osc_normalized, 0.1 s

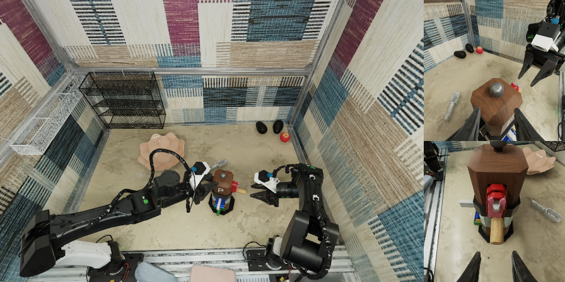R 204 -236 179, 22 84 -49, 97 -26 -1, 35. L 214 -74 260, 48 -84 -27, -87 -50 0, 38. Camera -132 -73 893, 64 -1 -77, -3 -100 -1

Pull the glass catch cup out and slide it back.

[0.000, 0.000, 0.000, 0.000, 0.000, 0.000, 0.22, -0.004, 0.007, 0.005, 0.000, 0.000, 0.000, 0.19]
